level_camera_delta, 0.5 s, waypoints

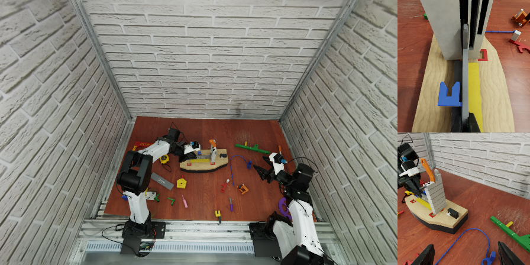R 316 705 370, -62 22 75, 77 -1 64, 70. L -12 822 468, 77 63 4, 5 1 -100, 7. Camera 915, 1 79 62, 100 -2 0

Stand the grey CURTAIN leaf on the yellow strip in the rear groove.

R500500500500500500499 L506503502500500501493
